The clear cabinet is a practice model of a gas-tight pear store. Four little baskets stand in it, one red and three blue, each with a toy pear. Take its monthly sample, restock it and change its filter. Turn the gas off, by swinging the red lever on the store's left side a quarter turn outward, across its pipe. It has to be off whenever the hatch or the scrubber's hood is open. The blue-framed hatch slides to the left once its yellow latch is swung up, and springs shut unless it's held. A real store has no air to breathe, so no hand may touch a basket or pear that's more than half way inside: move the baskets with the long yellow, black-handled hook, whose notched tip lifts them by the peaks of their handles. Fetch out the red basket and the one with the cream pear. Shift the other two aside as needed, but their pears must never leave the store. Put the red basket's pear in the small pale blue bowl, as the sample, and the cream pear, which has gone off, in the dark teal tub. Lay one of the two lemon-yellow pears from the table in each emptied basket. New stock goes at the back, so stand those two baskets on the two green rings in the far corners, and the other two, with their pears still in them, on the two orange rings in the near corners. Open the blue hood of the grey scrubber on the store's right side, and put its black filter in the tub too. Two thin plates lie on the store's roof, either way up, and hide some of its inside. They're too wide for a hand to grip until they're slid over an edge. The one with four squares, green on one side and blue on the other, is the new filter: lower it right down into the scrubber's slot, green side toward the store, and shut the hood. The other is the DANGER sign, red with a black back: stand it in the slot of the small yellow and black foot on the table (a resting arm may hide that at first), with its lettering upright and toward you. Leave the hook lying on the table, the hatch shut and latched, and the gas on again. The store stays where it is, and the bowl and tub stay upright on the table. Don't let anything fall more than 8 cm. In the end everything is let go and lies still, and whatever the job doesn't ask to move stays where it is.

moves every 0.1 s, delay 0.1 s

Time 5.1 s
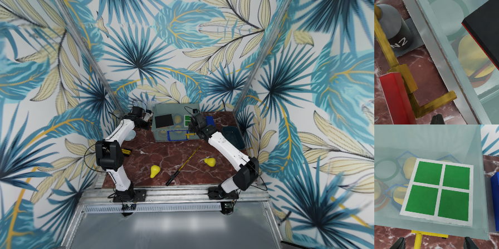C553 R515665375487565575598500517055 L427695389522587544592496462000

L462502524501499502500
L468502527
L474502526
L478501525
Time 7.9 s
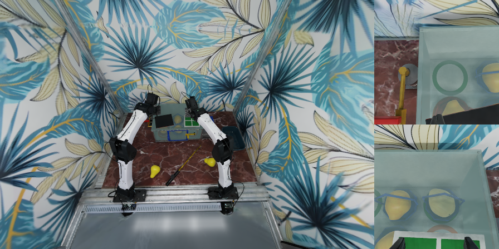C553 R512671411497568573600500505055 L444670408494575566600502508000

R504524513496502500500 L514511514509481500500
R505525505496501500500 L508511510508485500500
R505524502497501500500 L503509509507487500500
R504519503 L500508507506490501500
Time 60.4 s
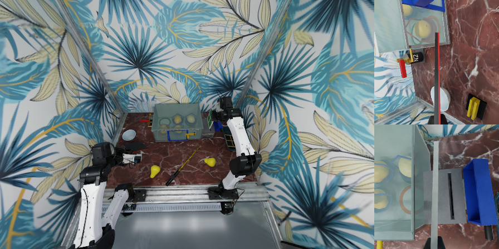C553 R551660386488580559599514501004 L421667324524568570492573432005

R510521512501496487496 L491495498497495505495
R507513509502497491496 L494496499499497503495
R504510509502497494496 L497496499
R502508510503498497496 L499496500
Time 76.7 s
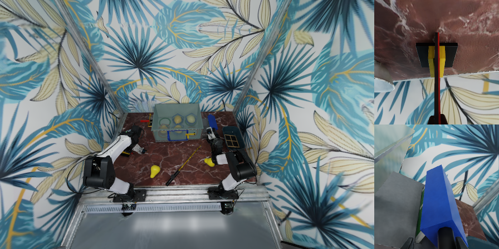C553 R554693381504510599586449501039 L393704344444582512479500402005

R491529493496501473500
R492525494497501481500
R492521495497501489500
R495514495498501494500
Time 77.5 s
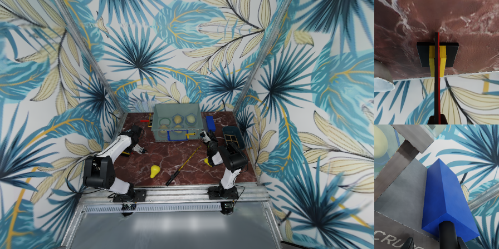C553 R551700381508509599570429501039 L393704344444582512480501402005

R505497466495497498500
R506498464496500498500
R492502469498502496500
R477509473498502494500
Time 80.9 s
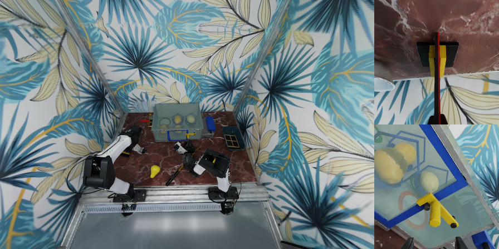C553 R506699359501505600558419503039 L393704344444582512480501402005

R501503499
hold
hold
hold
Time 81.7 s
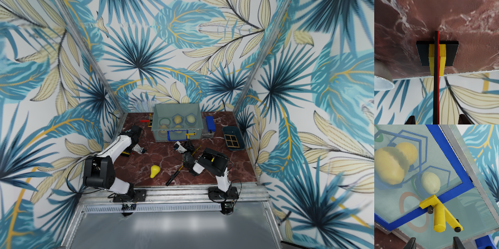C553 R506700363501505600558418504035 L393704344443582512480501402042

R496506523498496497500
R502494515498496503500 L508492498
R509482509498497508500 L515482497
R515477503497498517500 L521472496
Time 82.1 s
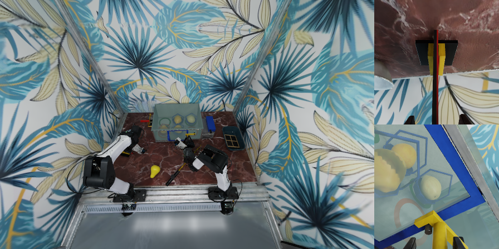C553 R506700370499506600558419505035 L393704344443581512480500402043

R515474498497499524500 L525466495
R515480498496498528500 L525471493504496496500
R520484499495500529500 L525478491506493494500
R524486500496500530500 L524486492509490491500
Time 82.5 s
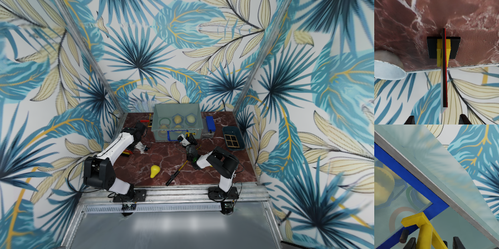C553 R509692370495507600573433508035 L400695345444581515479503402043

R528487500496501530500 L525491496512489489500
R531493500496501530500 L526495498514488488500
R533497500496501530500 L527496501515488487500
R533499500497501530500 L527498502516488486500
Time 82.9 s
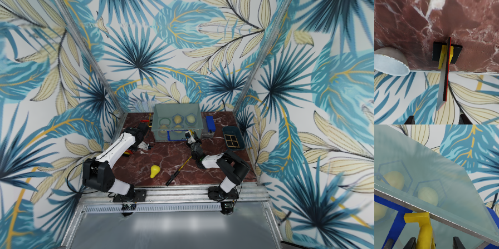C553 R516687371492507599590457510035 L407693344447583519488515402043

R530499500498500530500 L527498503517488486500
R527499500499500525500 L527499504517488485500
R526499499499500521500 L528501503516488485500
R522498499500500514500 L528502503515488484500
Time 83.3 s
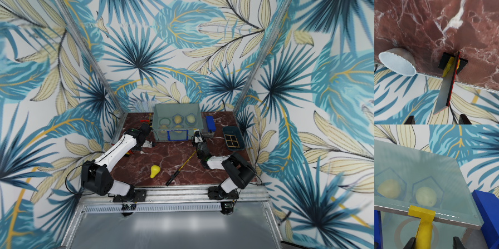C553 R525687371491508599598481510035 L413692345452584527500530405043

R519497498500500508500 L529502504515488484500
R505496501501502505500 L528501504515488483500
R498496504501505504500 L529501505515488482500
R498498489500507503500 L527500504513489483500
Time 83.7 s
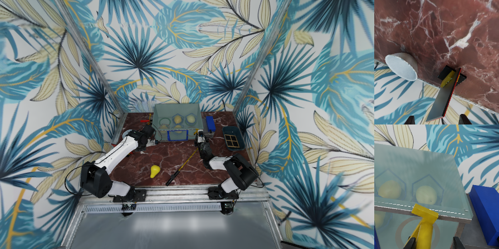C553 R527688372490508599599488511035 L419692346458585533514542410043

R500500475499507502500 L525500504512490483500
R503502463498505501500 L523500504510491484500
R504508459493502498500 L523500503510492485500
R501513460488500496500 L524500503510492485500
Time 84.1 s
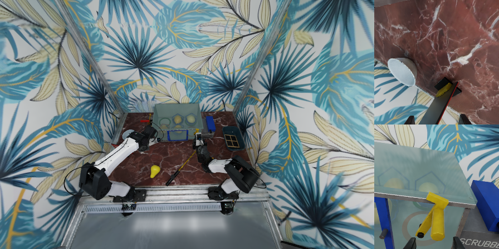C553 R525688364492509599599488509035 L424693347464585538527549417043

R498518464485499494500 L523500503509493485500
R492520465482496493500 L524499504510492484500
R487522465479494491500 L525498505511491483500
R490517473482495493500 L523499503509493485500
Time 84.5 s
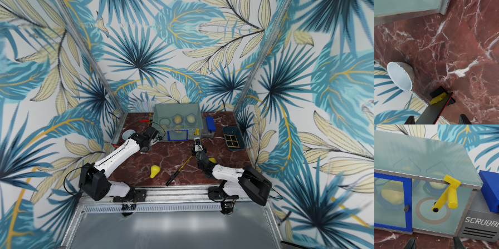C553 R520688352487519597598486516035 L429693348469585543537552423043

R488514472482495493500 L523498504509493485500
R488518469481493493500 L524498504510493484500
R490517471483494493500 L523498504509494485500
R491520470482494493500 L518498503507496488500
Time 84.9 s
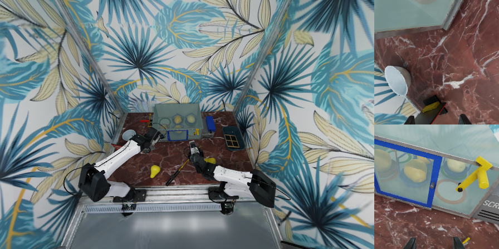C553 R513691343479535591595484528035 L434693349473584547547554430043

R489524468480493492500 L513497503505497491500
R491521472483493493500 L510497502504499493500
R490522470481493492500 L510497501503500494500
R490523466480493491500 L509497501502500494500
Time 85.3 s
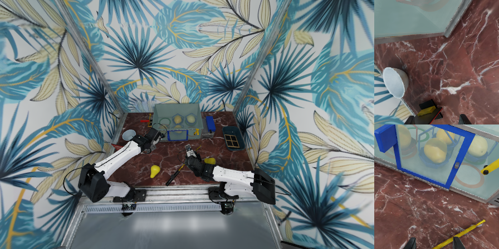C553 R508695335474549583591482539035 L435693349475583549552554434043

R490518470482494493500 L509497501502501494500
R490516468482493493500 L509497501502501494500
R491516465480493492500 L509497501502501495500
R492514468483494493500 L509497501502501495500
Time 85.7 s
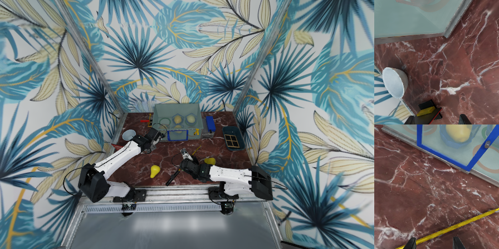C553 R502700326471564572585483549035 L435693349475584549552554434043

R491514465482493493500 L509497501502501495500
R491515463480493492500 L509497501502501495500
R493513467482494492500 L509497501502501495500
R491512465481493492500 L509497501502501495500
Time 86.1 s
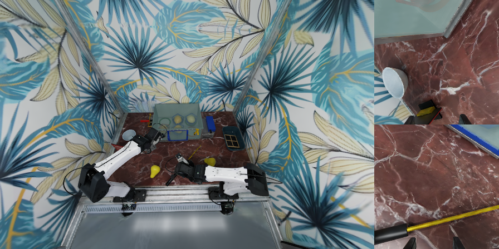C553 R496703316470576558579486560035 L435693349475584549552554434043

R491513462480492491500 L508497501502501495500
R493511466482493492500 L505498501502500496500
R493510467483494493500 L503499500
R495510470485494493500 L502501500
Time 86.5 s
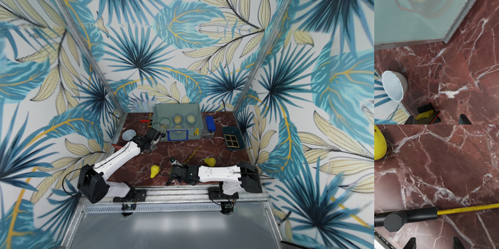C553 R490706306470585543572491569035 L437692350479583551554554435043

R494509472486494493500 L501502499
R496507476487495493500 L501502499
R498505480489497494500
R500503483491497495500
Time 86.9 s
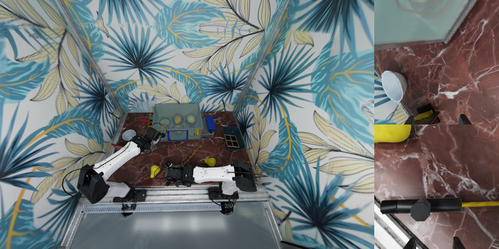C553 R486709299472591531567496574035 L437692350479583551554553435043

R501503485492498495500
R503502487493498495500
R502500493496499497500
R502498497498500499500
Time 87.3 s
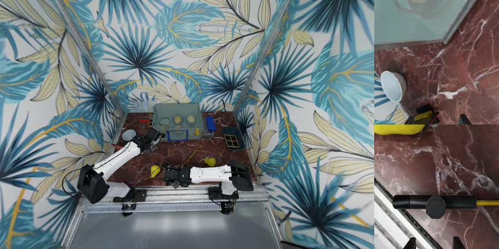C553 R484710296472593525565499576035 L437693350479583551554553435043

R502496500500501500500
R500496501500501501500
R501496501
R501496501
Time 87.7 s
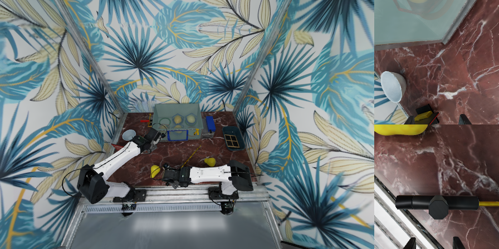C553 R483710296472593524564500577035 L437693350479583551554553435043

R503497501
R504497501
R504497501
R504497501
R504497501
R504497501
R504497501
R504497501
R504497501
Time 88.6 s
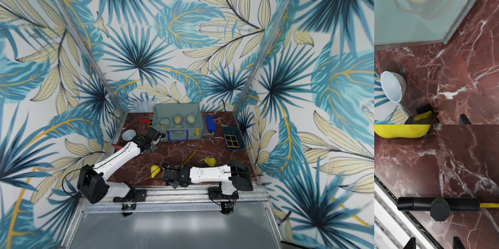C553 R483709296471593524564500577035 L437693350479583551554553435043

R504497500
R503498500
R502498500
R501497500
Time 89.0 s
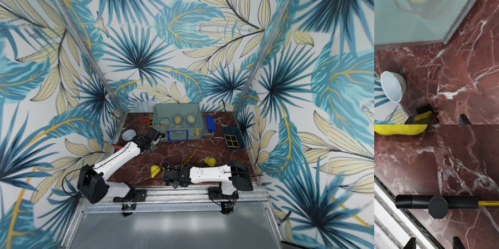C553 R484709296472593524564499577035 L437693350479583551554553435043

R500497500
R500497500
R500497500
R500497501
R500497501
R500497500
R500497500
R500497500 L508500502502497494505
R500497501 L517500503504494488505
R500497500 L525500505507491482500
R500497500 L528499506508490479500
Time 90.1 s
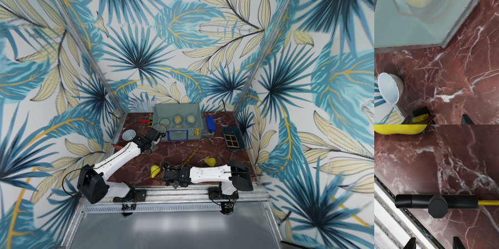C553 R484709295473593524564499577035 L440693350483583552559551438047

R500497500 L529498507508488478500
R500497501 L529497508509488477500
R500497501 L530497509508488476500
R500497500 L529498508507488475500
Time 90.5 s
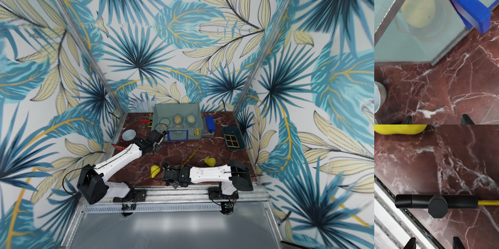C553 R484709295472593524564499577035 L448693351493582557574543448047

R500497500 L530496510507488475500
R500498500 L531496510506488474500
R500498500 L523495508505491481500
R500498500 L521496508504492482500
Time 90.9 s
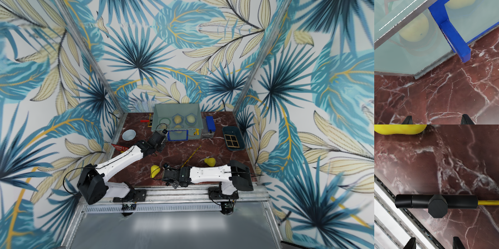C553 R484709295472593524564499577035 L456693352505578562587528458047

R500498500 L520497508503493483500
R500498500 L520499507502494484500
R500498500 L515499506502495488500
L514500506501496490500
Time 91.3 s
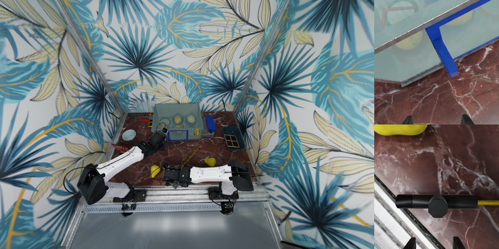C553 R484709296472593524565500576035 L461692354512575565593515465047

L512501505501496491500
L513502505501497491500
L513503505501497491500
L514503505501497491500
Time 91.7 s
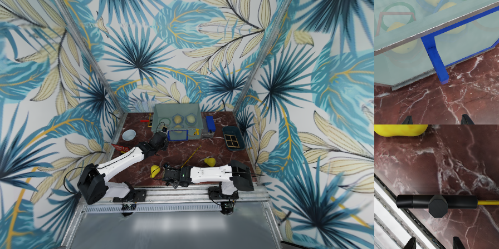C553 R484709296472593524565500576035 L464692354516573566595507469047

L512503506501497492500
L509503505501498495500
L506504505500499497500
L505504504
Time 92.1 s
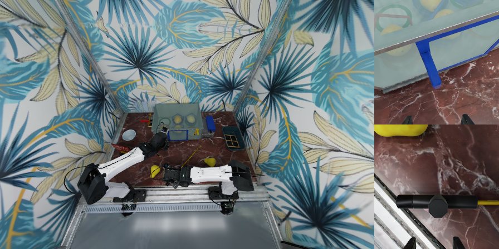C553 R484709296472593524565500576035 L466691355520571568596501471047

L504505503
L503505503
L503505504
L503506503
L503505503
L503506503
L503505503
L503506503
L503506503
L503506503
R499515503500499500520 L506509518501500500500
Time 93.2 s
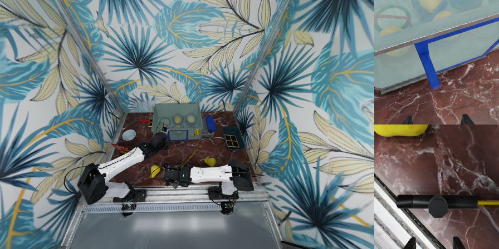C553 R484709296472593524565500576035 L467691355521570568596499472047

R497530505499499499520 L509512532503501500500
R496544507498498498511 L511512543504501499500
R495537505498497498500 L509500537506501498500
R489531506500497500500 L503498534506502498500
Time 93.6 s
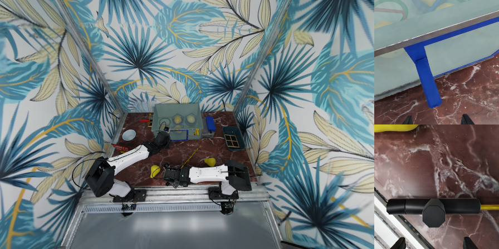C553 R484716297473593524566499575054 L468699361519572566596500472047

R482524508501498503500 L495505530504502499500
R484519507501499503500 L480502522504502499500
R492516505 L469495511504502499500
R496509501 L474489502504503499500
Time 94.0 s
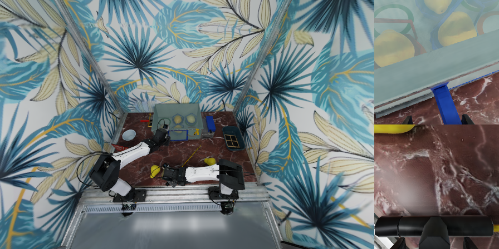C553 R480722299471593524566500575054 L465701367521571568596499472047

R499508500 L465488501504502501500
R501509500 L458490503504501502500
R502509500500498498500 L453492503504500503500
R502509500500498497500 L449492503504499503500
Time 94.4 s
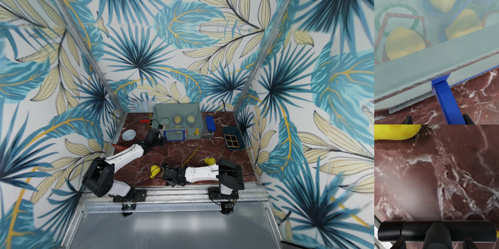C553 R479722299470592525566501575054 L456700366525570567595496468047

R503509500500498497500 L449492503504500504500
R503509500500498497500 L450492503504499504500
R503509500500498497500 L462492503504499504500
R503509500500498497500 L467494503503498504500
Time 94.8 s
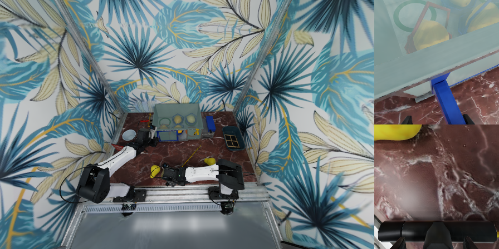C553 R479722299470592525566501575054 L444700365526569567594496467047

R503509500500498497500 L470496503502497504500
R502509500 L469498503501497504500
R502507500 L470499503501496504500
R501504500 L472500503501496504500
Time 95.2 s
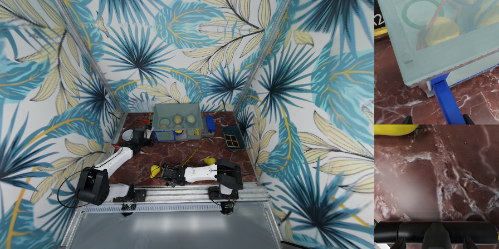C553 R480723299471593524565500576054 L438700365527569567594496466047

L473500503501495504500
L474501503500495504500
L474502503500494505500
L474502503500494505500
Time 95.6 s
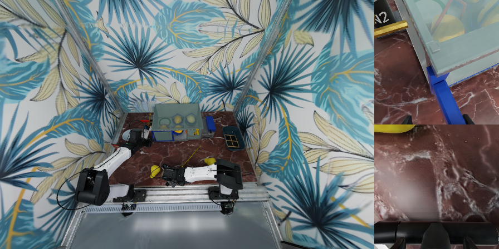C553 R480723299472593524564500576054 L435700364528569566594495466047

L473503503500494505500
L475503503500494505500
L477502503500494506500
L479502503500493506500
